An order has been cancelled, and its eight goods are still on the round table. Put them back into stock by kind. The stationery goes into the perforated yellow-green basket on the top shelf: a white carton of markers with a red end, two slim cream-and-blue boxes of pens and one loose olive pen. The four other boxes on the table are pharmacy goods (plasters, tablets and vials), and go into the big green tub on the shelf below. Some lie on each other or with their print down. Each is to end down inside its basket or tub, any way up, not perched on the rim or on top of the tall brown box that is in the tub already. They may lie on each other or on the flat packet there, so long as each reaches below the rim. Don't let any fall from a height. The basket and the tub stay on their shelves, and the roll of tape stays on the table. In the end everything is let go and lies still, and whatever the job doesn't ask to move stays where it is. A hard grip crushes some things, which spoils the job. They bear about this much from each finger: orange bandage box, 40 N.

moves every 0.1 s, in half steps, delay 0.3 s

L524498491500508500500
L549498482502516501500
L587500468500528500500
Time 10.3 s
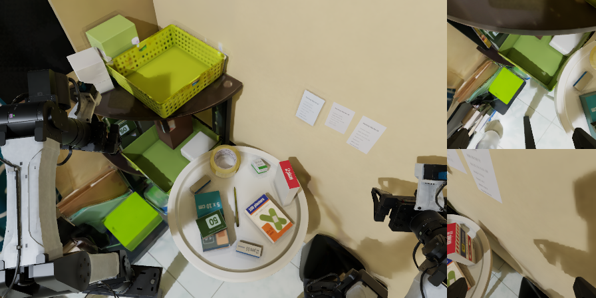C558 R599642314502554584600502497094 L425642349505589546600499492095

L608500456500536500500
L625504454500540500500
L630512453494540501500
L636516452494542501500
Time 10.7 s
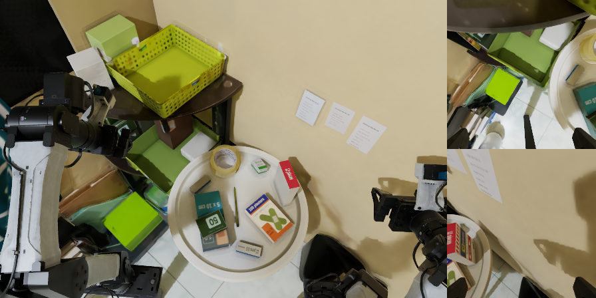C558 R599642314502554584600502497094 L435643347510589545598500480095

L636514455497542500500
L638514456498542499500
L641512458501542498500
L637514458500542500500
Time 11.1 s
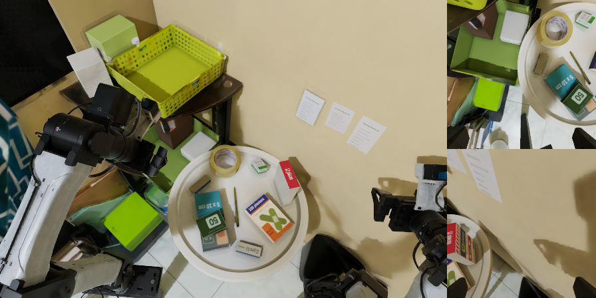C558 R599642314502554584600502497094 L459644338523589539587499451095

L632514457500542500500
L609512464500534500500
L590504470501528498500
L554494485504514498500
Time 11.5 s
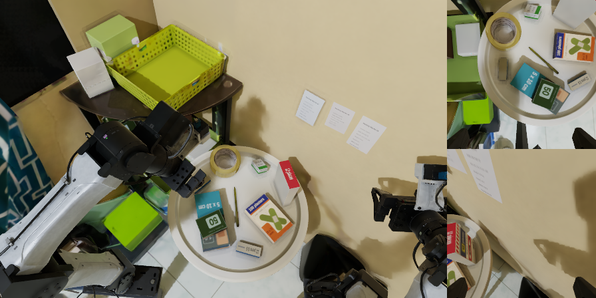C558 R599642314502554584600502497094 L484647329532590529569499427095

L525488496504504495500
L506486505
L502486507
L501486506
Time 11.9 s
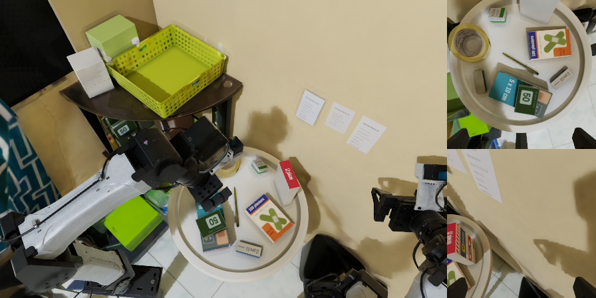C558 R599642314502554584600502497094 L498651323535591522555499417095

L501486506
L499488504
L499492504
hold
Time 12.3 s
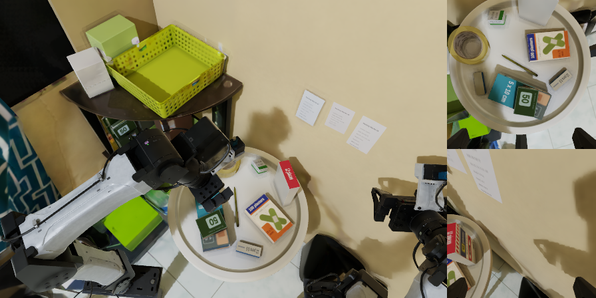C558 R599642314502554584600502497094 L498650323536591523555499417095

hold
hold
hold
hold
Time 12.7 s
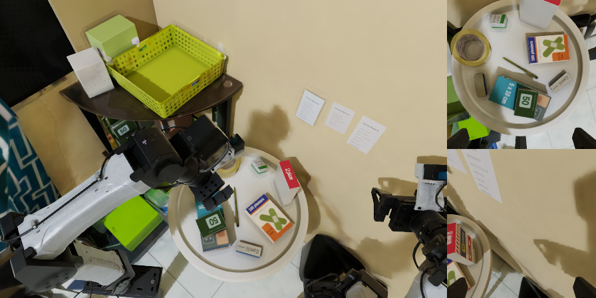C558 R599642314502554584600502497094 L498649324537590524556499417095

L498514496503502500495
L498524493504504498495
L502558491506510495500
L508580489510516490500
L517610488512522487500
L526626489515528484500
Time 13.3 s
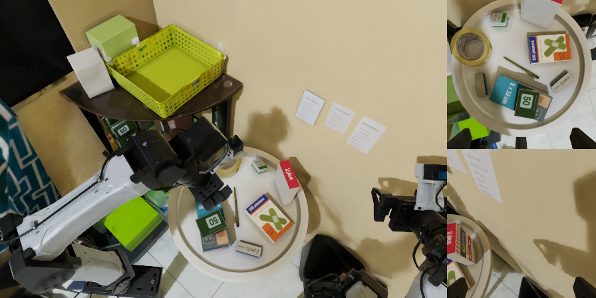C558 R599642314502554584600502497094 L498651324537590524557499418090

L520632483512528487500
L516630479510528490500
L508606476506522492500
L500588473502520497500
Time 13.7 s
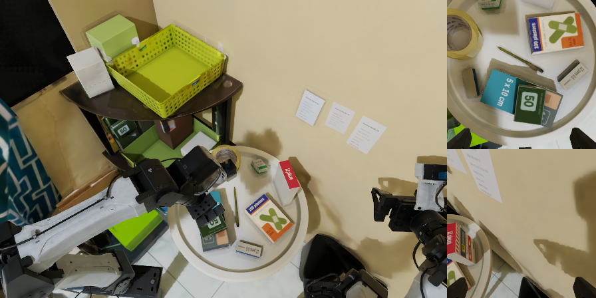C558 R599642314502554584600502497094 L495669321537590524553501415090

L506546482502516494500
L511518488503512492500
L514500491503510492500
L510500490502510494500
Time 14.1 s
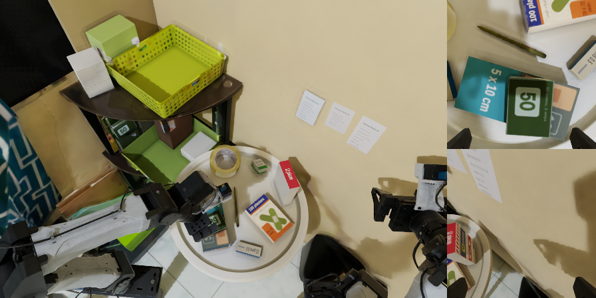C558 R599642314502554584600502497094 L492692317536591520546501411090

L505504486500510497500
L502506487500510497500
L502506487498508499500
L500506490
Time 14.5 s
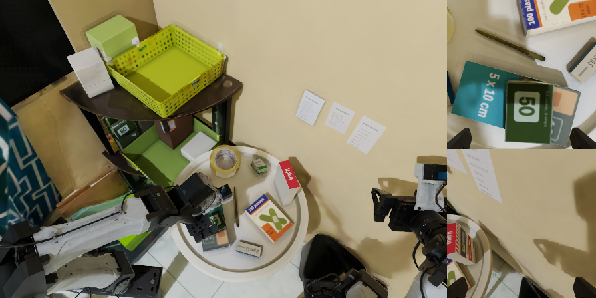C558 R599642314502554584600502497094 L493692317539590521545502411090

L501502496
hold
hold
hold
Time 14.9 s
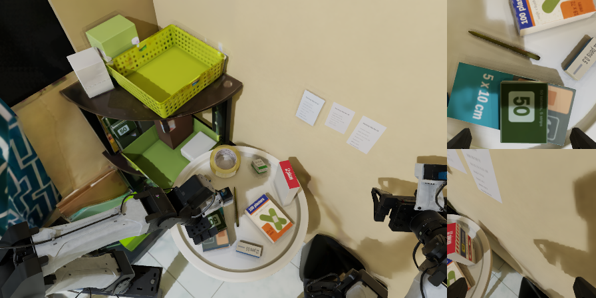C558 R599642314502554584600502497094 L494693316540589519541501409090

hold
L508522503501498498500
L516544505501498496500
L521560508501498496500
L527562510500498493500
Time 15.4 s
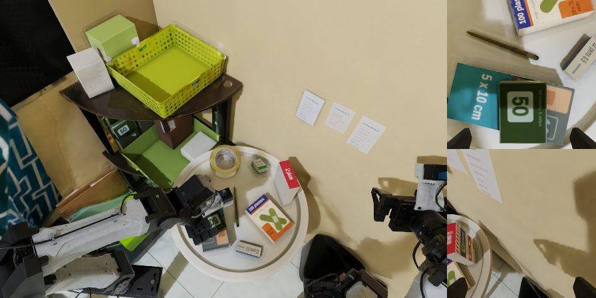C558 R599642314502554584600502497094 L494693316541589519541501409090

L529548514502496491500
L529536514502496491500
L523524512502496494500
L515522506
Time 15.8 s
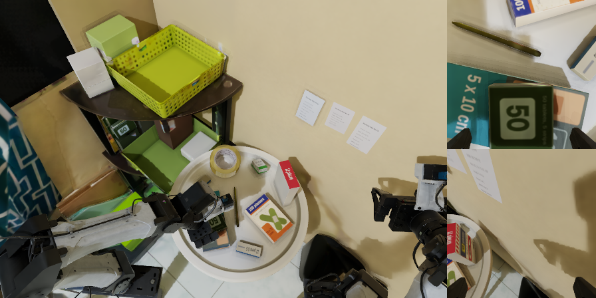C558 R599642314502554584600502497094 L495703316540590518540500408090

L508516503
L504510501
L505506504497496500494
L503504502497496500494
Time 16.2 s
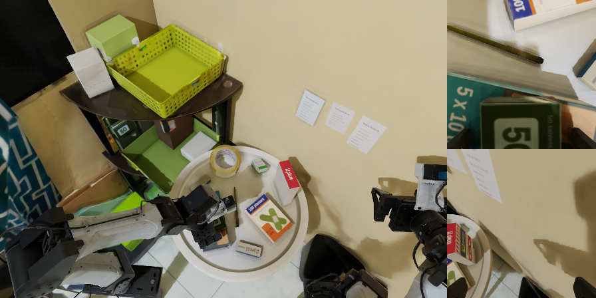C558 R599642314502554584600502497094 L497707317542589519540501408090

L502506501497496500489
L503504502497496500489
L503504502497496500489
L500502503499496502489
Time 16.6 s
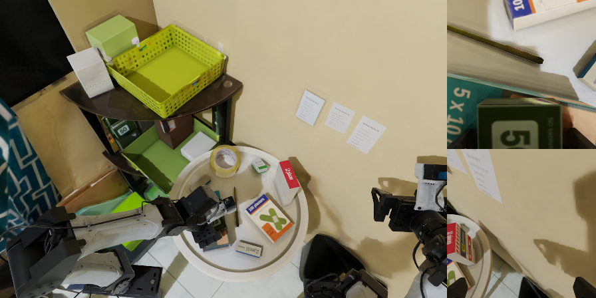C558 R599642314502554584600502497094 L497708316543588519540500408083

L499502504500498503489
L498502503500498503489
L496486499500500503489
L492468497500500503489
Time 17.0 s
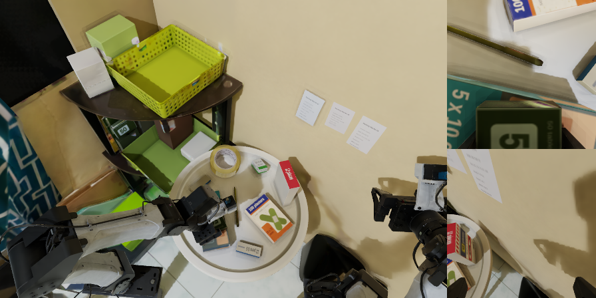C558 R599642314502554584600502497094 L498708317543588519541499409066

L492446497501500498489
L496426499505500494489
L499426502507500490489
L500438500507500490489
